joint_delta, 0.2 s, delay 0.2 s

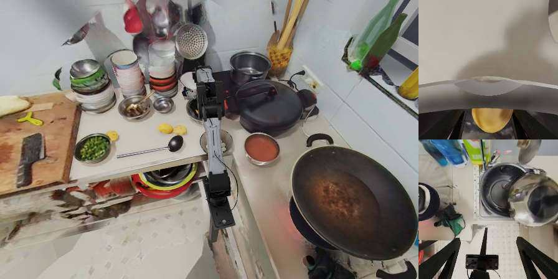R joints -12 78 98 -84 -6 -12, 276 -320 303, 45 2 -89, 2 -100 -1, 92. L joints 84 143 126 -70 -5 -52, 38 773 23, -8 6 -100, 70 72 -1, 67. Camera -111 1 778, 15 60 -79, 97 -24 1

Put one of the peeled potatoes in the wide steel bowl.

L501411499481507486499
